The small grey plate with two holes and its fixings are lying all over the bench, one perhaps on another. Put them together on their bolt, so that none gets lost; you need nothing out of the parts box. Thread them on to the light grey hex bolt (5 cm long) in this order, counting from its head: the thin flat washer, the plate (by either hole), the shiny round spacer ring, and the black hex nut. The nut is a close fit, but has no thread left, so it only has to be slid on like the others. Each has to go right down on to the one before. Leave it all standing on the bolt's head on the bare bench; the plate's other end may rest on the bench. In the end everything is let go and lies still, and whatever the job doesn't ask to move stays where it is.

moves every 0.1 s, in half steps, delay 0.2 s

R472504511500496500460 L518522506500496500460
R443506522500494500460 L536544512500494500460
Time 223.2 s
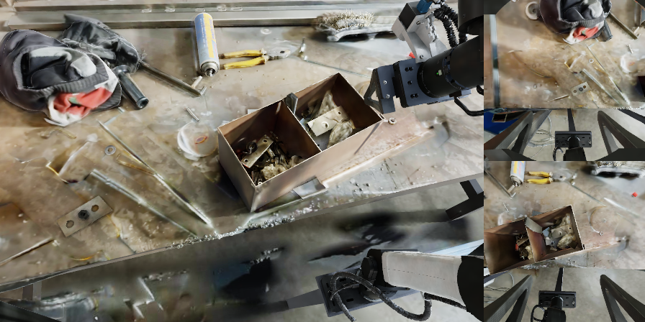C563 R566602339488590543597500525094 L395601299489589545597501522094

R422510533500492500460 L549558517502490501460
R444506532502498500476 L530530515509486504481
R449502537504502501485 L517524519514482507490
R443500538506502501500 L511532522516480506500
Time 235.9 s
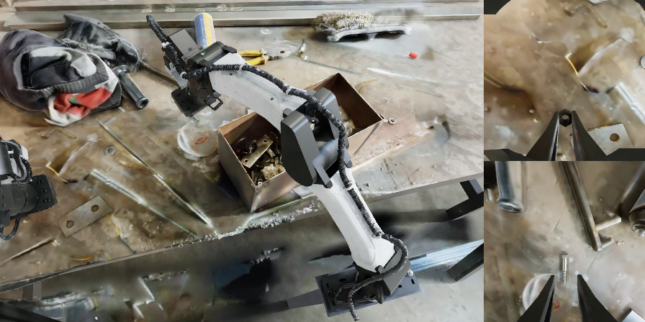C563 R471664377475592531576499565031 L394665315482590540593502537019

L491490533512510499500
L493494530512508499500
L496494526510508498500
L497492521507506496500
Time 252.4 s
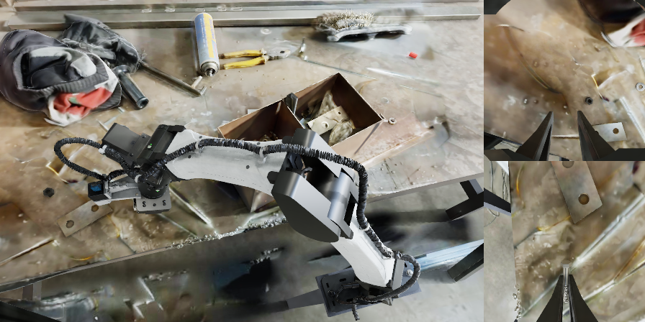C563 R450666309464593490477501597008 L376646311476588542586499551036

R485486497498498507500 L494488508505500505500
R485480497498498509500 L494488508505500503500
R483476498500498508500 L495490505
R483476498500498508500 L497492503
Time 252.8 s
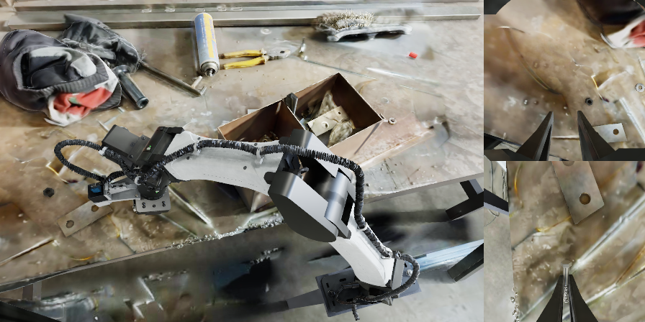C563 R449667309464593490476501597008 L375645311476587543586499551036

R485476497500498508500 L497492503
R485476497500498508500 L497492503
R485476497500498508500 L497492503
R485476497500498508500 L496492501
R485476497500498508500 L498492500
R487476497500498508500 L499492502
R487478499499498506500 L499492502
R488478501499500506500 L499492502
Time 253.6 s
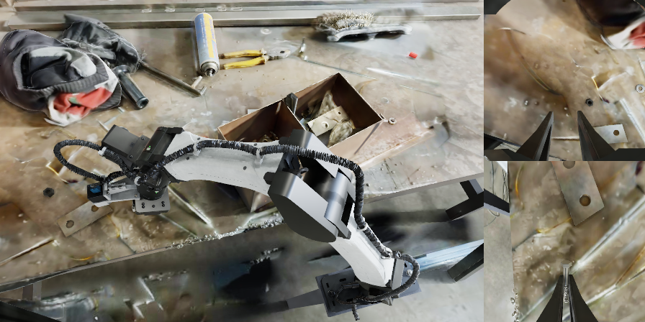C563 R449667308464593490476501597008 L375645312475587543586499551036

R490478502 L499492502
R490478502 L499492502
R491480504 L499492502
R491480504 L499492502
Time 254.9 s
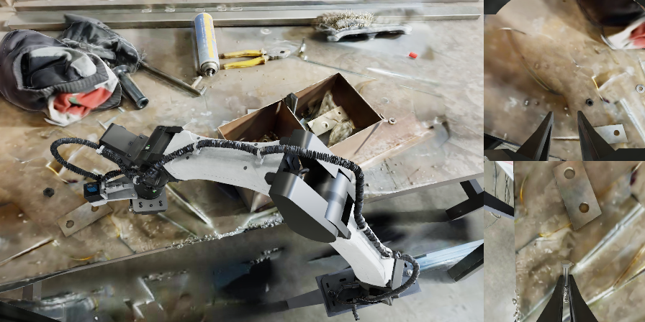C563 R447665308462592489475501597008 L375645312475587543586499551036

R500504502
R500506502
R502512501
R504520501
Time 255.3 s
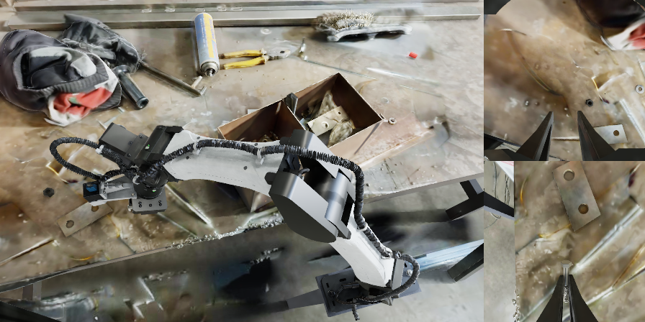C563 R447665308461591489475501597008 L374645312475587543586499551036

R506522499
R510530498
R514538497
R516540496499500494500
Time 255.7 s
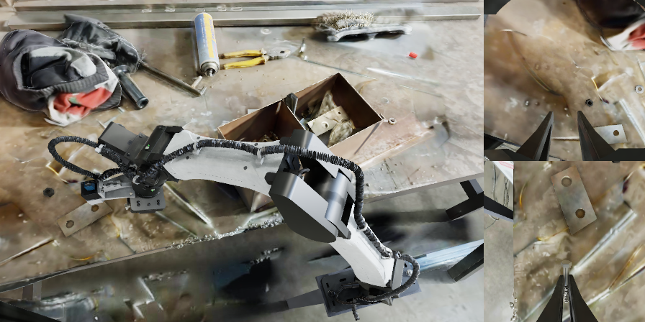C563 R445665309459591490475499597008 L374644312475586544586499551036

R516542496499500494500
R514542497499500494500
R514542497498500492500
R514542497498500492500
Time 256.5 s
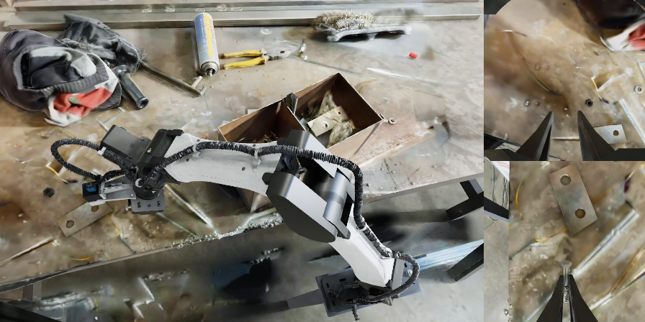C563 R445667309458590491475498597008 L374644312475586544586499551036

R519542495498502490500
R518538496498502492500
R519538495498502490500
R519536495498500490500
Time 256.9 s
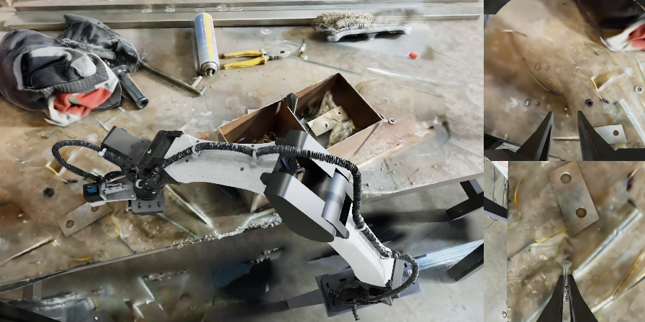C563 R445668309458590490475499597008 L374644312475586544586499551036

R518534496498500490500
R518534496498502490500
R518534496498502490500
R518536496498502490500
R518534496498500492500
R518534496498500490500
R518536496498502490500
R518536496498502490500
R518534496498500490500
R518534496498500490500
R518536496498502490500
R518534496498502490500
R518534496498502490500
R518534496498500490500
R518536496498500490500
R518536496498500490500
R518536496498502490500
R518534496498502490500
R518534496498500490500
R518534496498500490500
R518540496498502490500
R518542496498502490500
R518542496498502490500
R519542495498500490500
R519542495498500490500
R519542495498502490500
R519542495498502490500
R519542495498502490500
R519540495498500490500
R519540495498500490500
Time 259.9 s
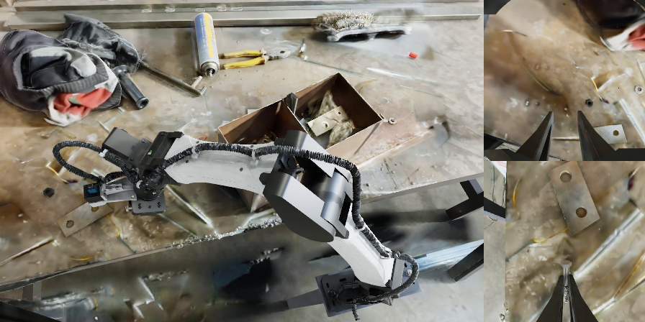C563 R445668309457590490475498597008 L374644312475586544586499551036

R519540495498502490500
R521540495498502490500
R519540495498502490500
R521540495498500490500
R519538495498500490500
R519538495498502490500
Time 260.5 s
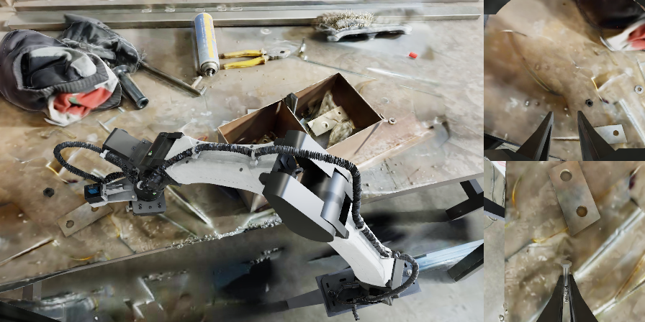C563 R445669309457590490475498597008 L374644312475586544586499551036

R519536495498502490500
R519538495498502490500
R519538495498500490500
R519538495498500490500
R519538495498502490500
R519538495498502490500
R519538495498502490500
R519538495498500490500
R519538495498500490500
R518534496498500490500
R514528499498502492500
R514524497499500494500
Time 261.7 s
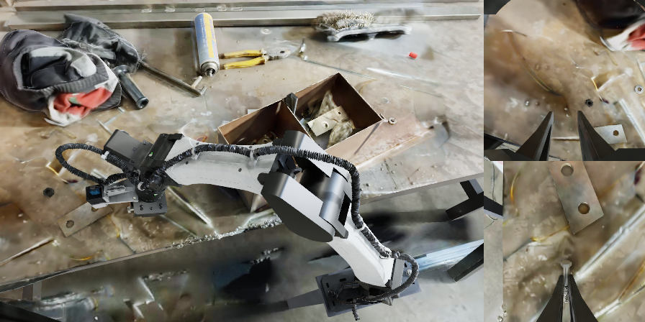C563 R445670309458590490475499597008 L374644312475586544586499551036

R514524499499502494500
R514528499498502492500
R514530497499500494500
R512530499499500494500
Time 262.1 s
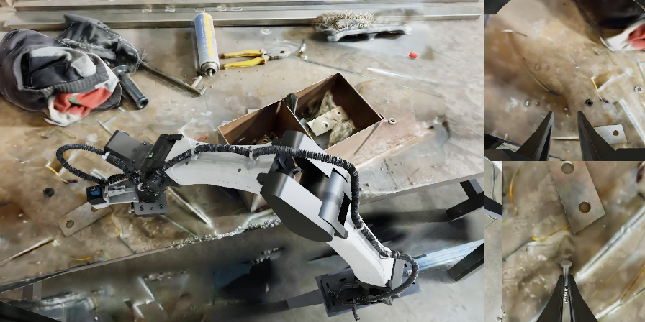C563 R445671309459590490475499597008 L374644312475586544586499551036

R512530499499500494500
R512528499499502494500
R514526499499502494500
R514524499499502494500
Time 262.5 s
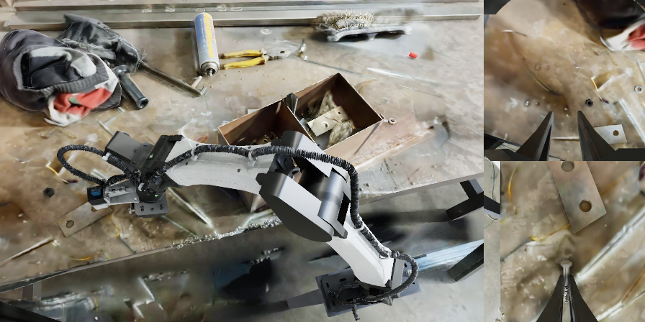C563 R445671309459590490475499597008 L374644312475586544586499551036

R514524497498500492500
R512522499499500494500
R512520499499500494500
R512520499499502494500
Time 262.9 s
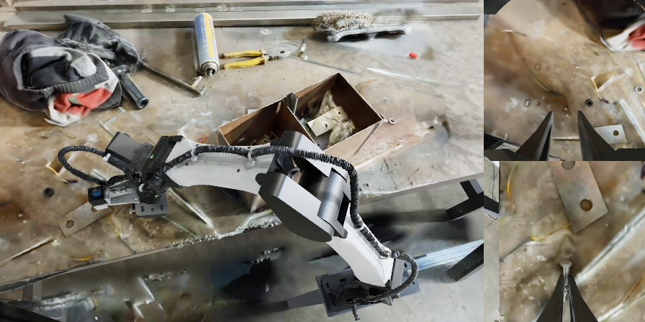C563 R446672308459590490475499597008 L374644312475586544586499551036

R512520499499500494500
R512520499499502494500
R512520499499500494500
R512522499499500494500
R512520499499502494500
R512520499499502494500
R512522499499502494500
R512520499499500494500
R512520499499500494500
R512520499499500494500
R512520499499502494500
R512520499499502494500
R512520499499500494500
R512520499499500494500
R512520499499502494500
R512520499499502494500
R512520499499500494500
R512520499499500494524
R512520499499502494524
R512520499499502494515
R514520497499500494500
R512520499499500494500
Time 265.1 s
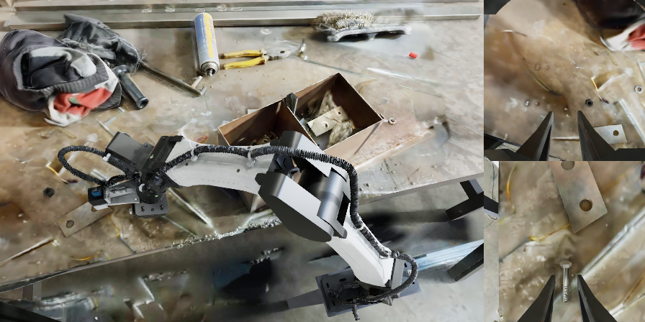C563 R445672309458590490475499597030 L374644312475586544586499551036

R512520499499502494500
R512490499499502494500 L518500500496512499495
R515460501499504494500 L536502497491524496495
R515448503499504494500 L542502496488528495500
R517420510500508498500 L550502494486534493500
R517398519499514502500 L555504491484536492500
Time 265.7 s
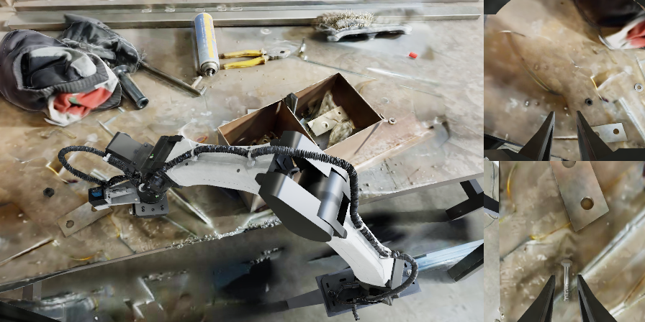C563 R446672308460591489475500597030 L376644312476587544588500548032

R520378524499518504500 L559506488482538492500
R524362531500524508500 L561510488480538493500
R528356541501528512500 L560512486478538493500
R535362543500532510500 L560514484478538493500
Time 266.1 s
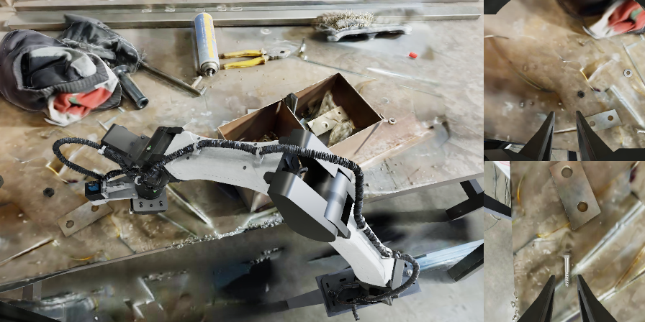C563 R447664309460591489478502598030 L382643312485589543594500534032

R530394532500526508500 L545516483480530493500
R533400533501526506500 L545520483478530493500
R541402533501528506500 L547522483476530493500
R547388542502532508500 L556524485473536492500
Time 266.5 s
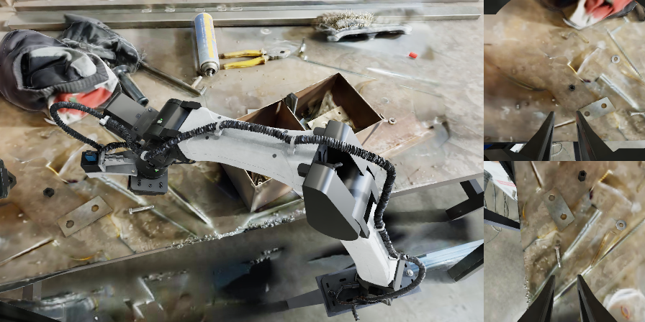C563 R449650314454589494489501599030 L389642312491591540598501519032

R540396538504526509500 L545526483478528493500
R545392541507528511500 L545526481476528493500
R551396541506528509500 L546526479476530493500
R560394545506532509500 L555524481474534494500
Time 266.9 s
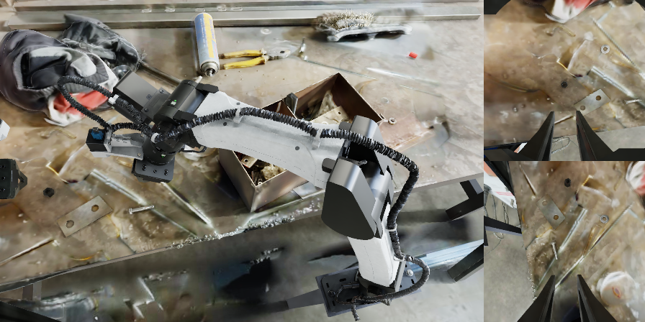C563 R453641319452588497499503600031 L394642312496593535600502505032

R551410539506528507500 L542524480476526495500
R555408540506528509500 L544524477474528496500
R561408539506528509500 L544524477474530496500
R570402545507532511500 L550526478471534499500
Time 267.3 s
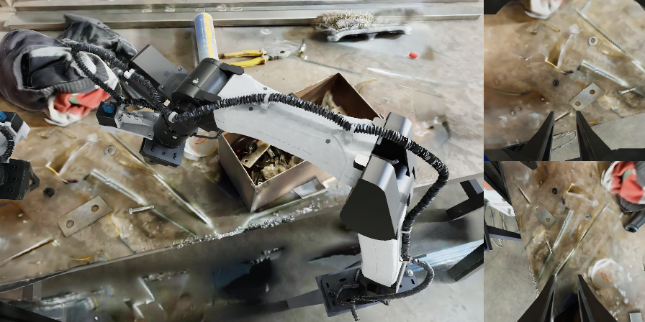C563 R458632324449586503510503599031 L400642312500595530600502492032

R560414537508528508500 L540526476475526498500
R566418536508528508500 L537526475473526498500
R572428534508528506500 L537524473473528500500
R584426542506532507500 L543524473472532503500
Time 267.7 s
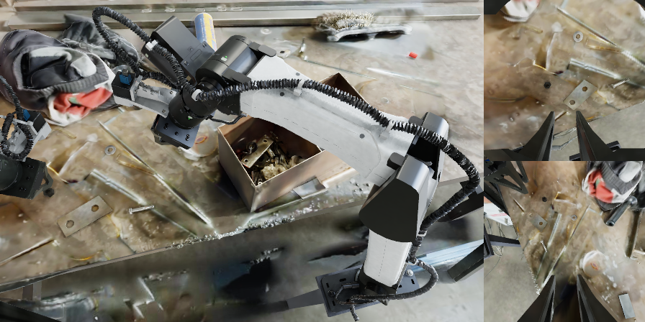C563 R465622330446583510521502598031 L406642313504597526598502478032

R574440534505526505500 L535524473474526502500
R578446533505528503500 L532524472472526505500
R581454530505528503500 L532526470471528507500
R592454533505532503500 L540526470471532507500
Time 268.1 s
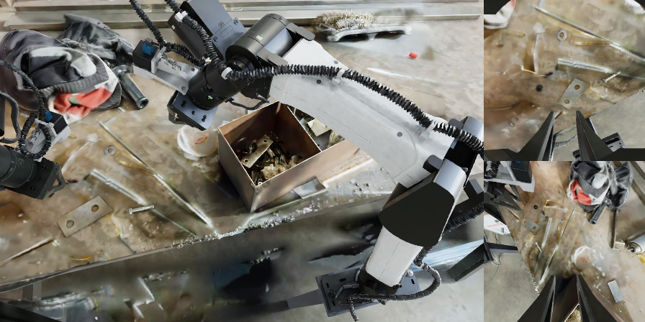C563 R473614336443580518532501595031 L412643313506598520594501466032

R578458527505526503500 L530526470473526506500
R581454528505526505500 L526524469473524508500
R583458528505528505500 L526524469471526509500
R594460531505530505500 L536526469470532511500
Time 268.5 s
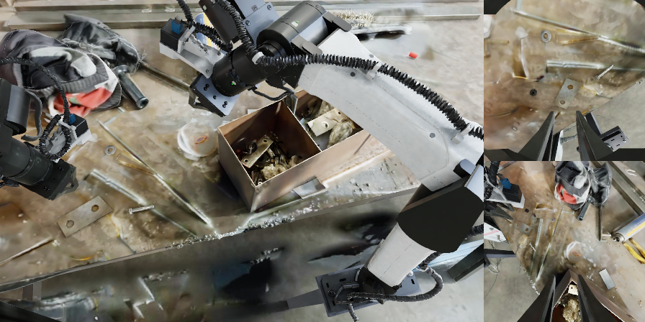C563 R482609341443578525542501591031 L418644313506599515589502454032

R578462525505526503500 L526526469471526509500
R580462524507526504500 L523526466472526511500
R584466523507526504500 L523526466472526513500
R597468528508530506500 L531526466471532515500
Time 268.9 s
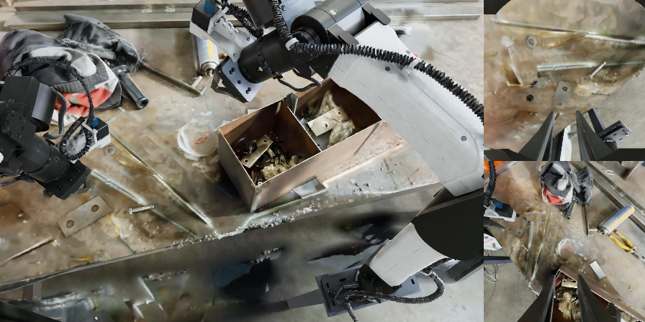C563 R492605347445577532552501586031 L424644312504599509582502442032

R578466525508526506500 L523524468474526512500
R575466523510524506500 L519526467472526513500
R576468525510524508500 L518526465473526515500
R589470530510528508500 L525528467471530517500
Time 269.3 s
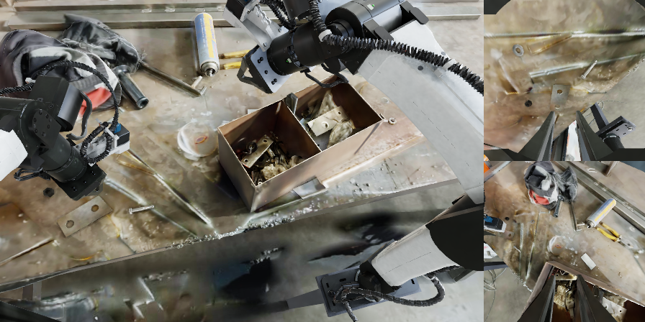C563 R503603352448576539561501579031 L430646312501600505573503432032

R572468526512524507500 L521526466473526515500
R567466523512522507500 L516528465473526517500
R569470523510522506500 L514528466474528519500
R585474529509526504500 L519530467472532521500
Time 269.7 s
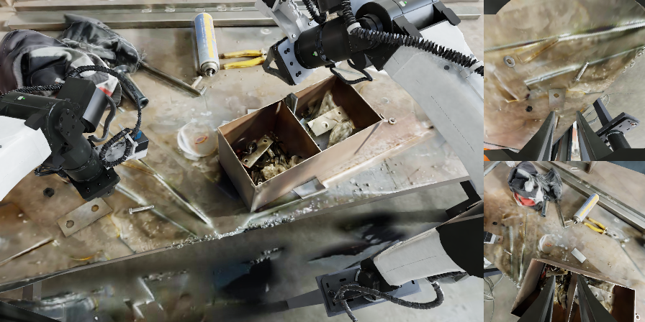C563 R515603356452575546570501571031 L436647312497600502564503423032

R571476522509522504500 L512528466474526519500
R567480515507520502500 L511528467476526520500
R574484515504522501500 L508530465476526522500
R587484520504524499500 L515534468475532524500
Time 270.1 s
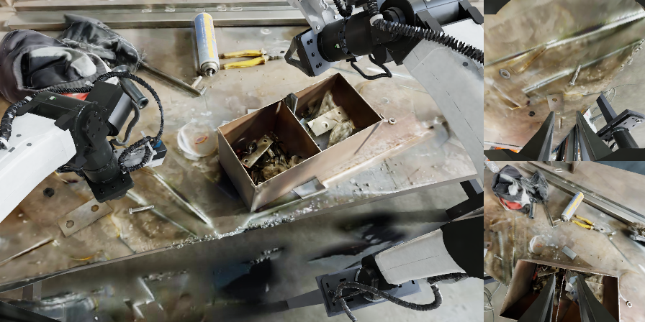C563 R526602362458575551578501563031 L441649311492600500553504415032

R573486513504520499500 L509532467474526521500
R568492508501520498500 L503534470476524520500
R572498508499520496500 L497536472476524522500
R587504512497524495500 L502542473477528524500
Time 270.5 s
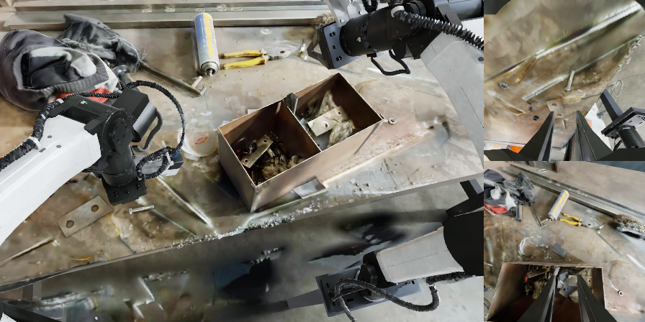C563 R537602366464575556585501553031 L446652311487599498542504409032

R574504507497520495500 L500538473478524522500
R570514508495518495500 L497540478482520519500
R572522510494520493500 L492542485484514518500
R586530515492524494500 L493552489486514518500
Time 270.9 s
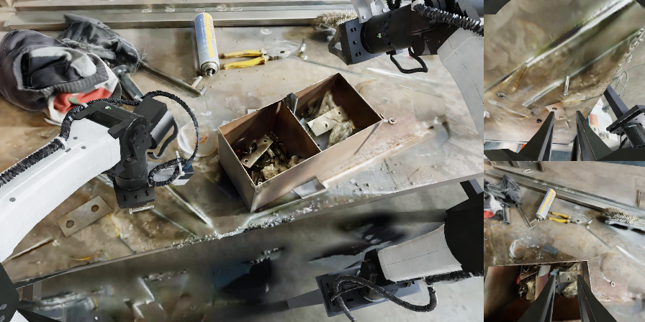C563 R547603369470575558590501544031 L448655310481598496532503405032

R570530510492520494500 L493548487485512516500
R570538510490520494500 L491542488487510513500
R573544511490522492500 L487538487486506511500
R586550515490526492500 L484540485486506511500
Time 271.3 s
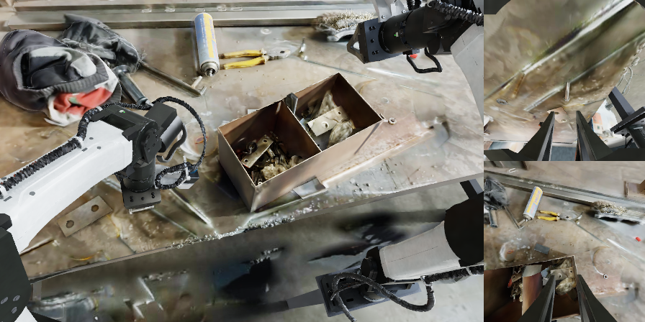C563 R557605371476577559594502535031 L450659311478598497528503404032

R571540512494522491500 L483538481484506512500
R569540514496522493500 L483534479486504511500
R572540516496524493500 L482530476484504512500
R585548519496528493500 L480530476484504512500
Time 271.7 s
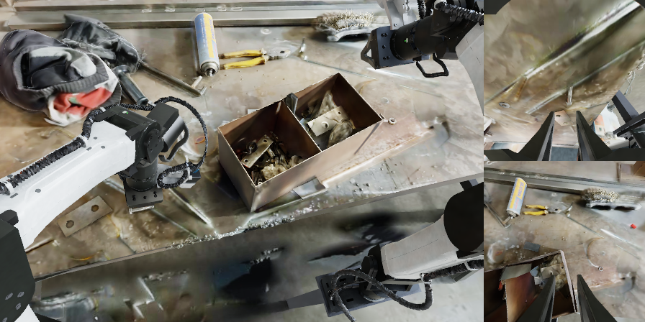C563 R567612373483581557597503526031 L450660312478598498527504404032

R572540516496524493500 L479530474483504514500
R569544512497524495500 L479530474483504514500
R569546512497526495500 L479530472482504512500
R579558512497530495500 L479528474484504512500
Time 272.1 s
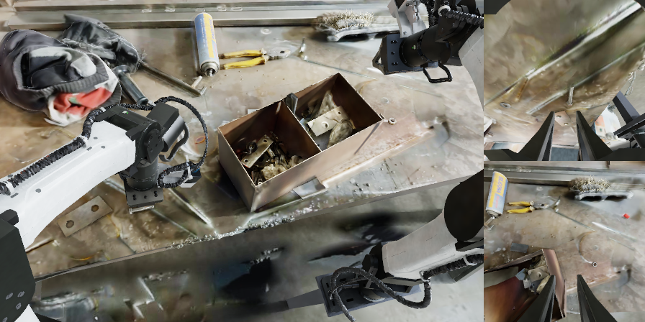C563 R576618374489583555599502517031 L450661313479598498527504404032

R568546510497526495500 L481528474484504512500
R563550507497526495500 L481528474484504512500
R563552507499528494500 L481528472484504512500
R573566505497532495500 L479528472484504512500
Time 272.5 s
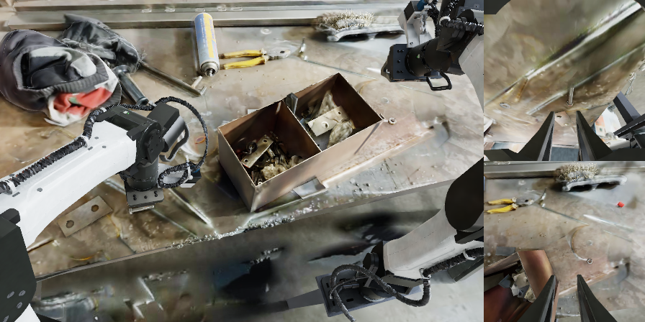C563 R585626375494585553600502507031 L450661313478598498527504404032

R563554504497528495500 L479528472482504512500
R561554504497528495500 L479528472482504512500
R558556501497530495500 L478526470482504512500
R565570497495534495500 L480526470482504512500
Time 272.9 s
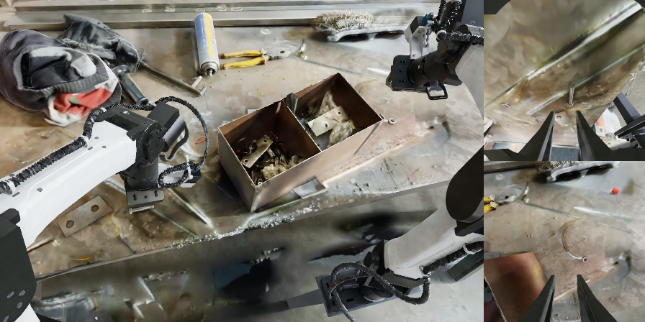C563 R591635376499586550600503497031 L451661313479598498527504404032

R556560495495528495500 L480528470482504512500
R552562496497528495500 L478528470482504512500
R551558498499528494500 L478526470482504512500
R550564496499528494500 L478526470482504512500
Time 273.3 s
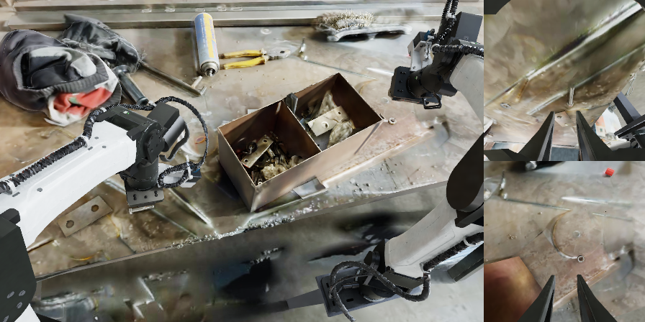C563 R597645375504588547599503486031 L451661313478598498527504404032

R548556495497526495500 L478526470482504512500
R542546496499522494500 L478528470482502512500
R537536501501518494500 L478528470482502512500
R533534500501516494500 L481524472484502512500
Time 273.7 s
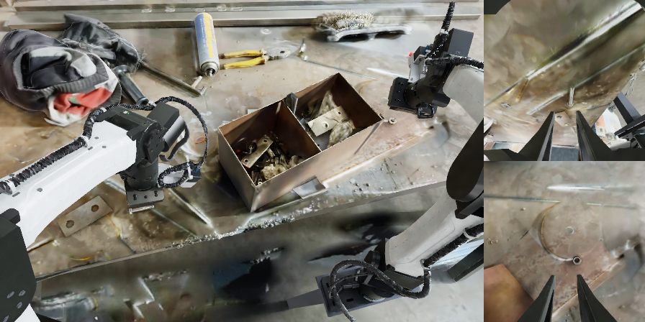C563 R601654375507589544597503478031 L450661313478598498527504404032

R531534499499514494500 L481520474486502511500
R528530495499514494500 L481520474486502511500
R528526495498514492500 L481520474486502511500
R525520494498512492500 L481520474486502510500
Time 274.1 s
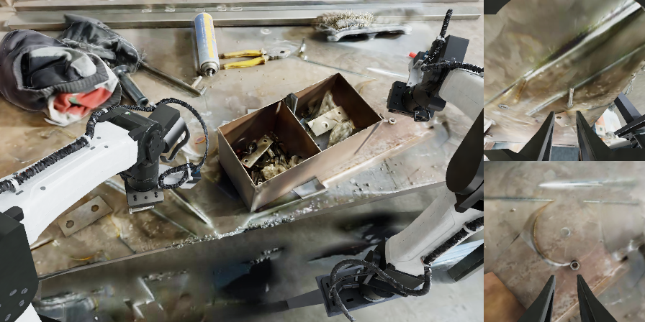C563 R603658376509589544597503475031 L450662313478597497527504404032

R525520494499510494500 L483520473486502510500
R523522492499510494500 L483520473486502510500
R521526493497510495500 L483520473486502510500
R521522493497510495500 L483518473486502510500
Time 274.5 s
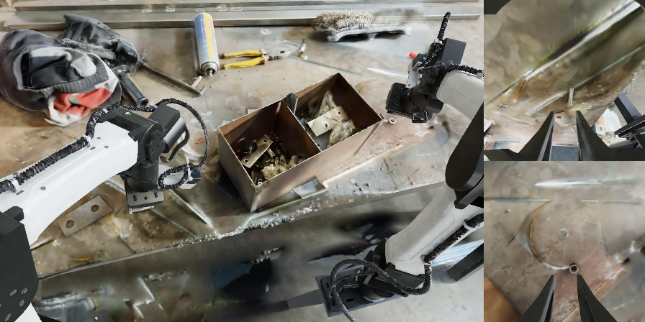C563 R604660376510589545596502473031 L450662312477597497527504404032

R519516493497510495500 L484518475486502510500
R519510491499508494500 L486516477488502509500
R519508491499508494500 L487512479488502509500
R519508491499508494500 L487512480490502509500
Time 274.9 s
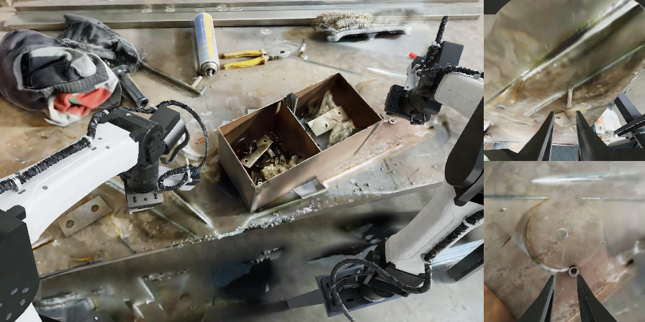C563 R604662377510589544596503473031 L450663312477597496526503404032

R518508490497508495500 L487512480489502507500
R518508490497508495500 L487512479489502507500
R518508490497508495500 L487512480489502507500
R518508490497508495500 L489510480489502507500
R518508490497508495500 L490510482489502507500
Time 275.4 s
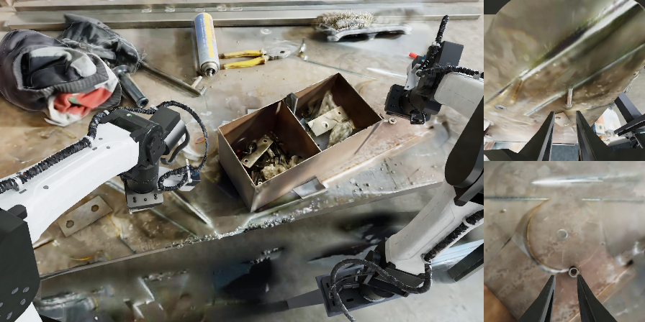C563 R604662377510589545596503473031 L449663312476597496526502404032

R518508490497508495500 L490510482489502507500
R516508490497508495500 L490510482489502507500
R512508491497506497500 L490510482489502507500
R507506494 L490510482489502507500
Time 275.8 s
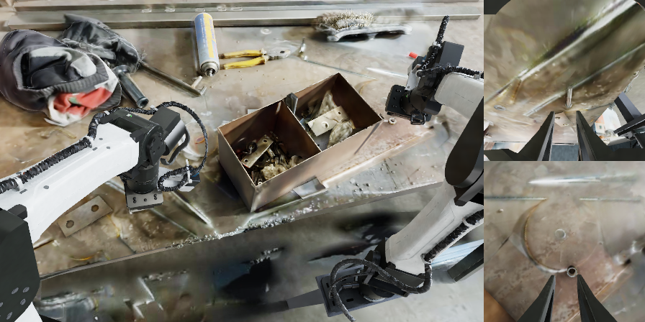C563 R606663376512589544596501471031 L449663312476597496526502404032

R503504497 L490508482491502506500
R503504497 L490504484493502506500
R501504498 L492500485495500503500
R501504498 L493498489495500503500
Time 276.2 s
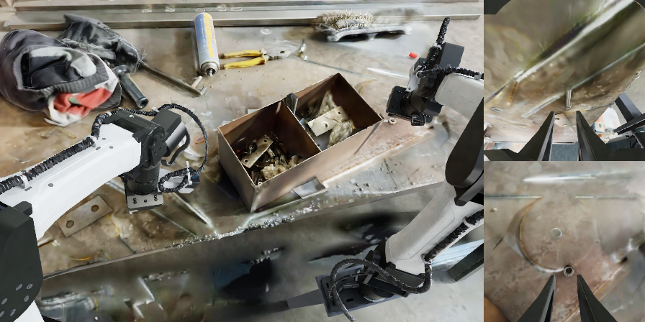C563 R606663376514589543595500470031 L449664311475597494526501403032

L495498489
L495498489
L496500491
L496500493
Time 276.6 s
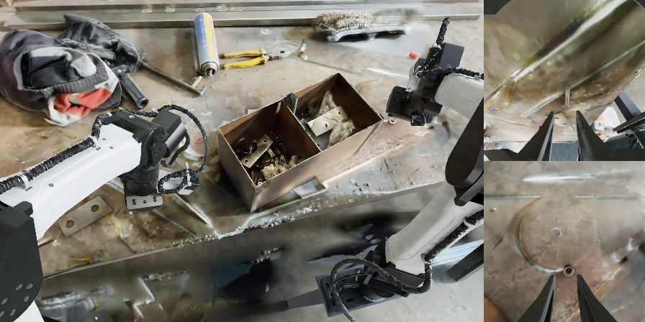C563 R606663376514589543595500470031 L448664310474596493526500403032

L496500493
L496500493
L496498493
L496498493
L496498493
L497498495
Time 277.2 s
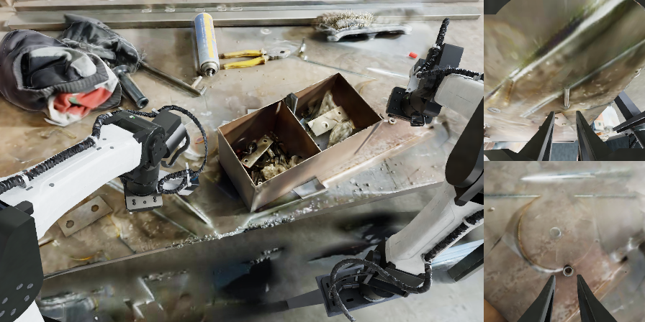C563 R607663376514589543595500469031 L448664310474596493526500403032

L497498495
L499512496
L501524496499502502500
L501524496
L504526501
L511524510
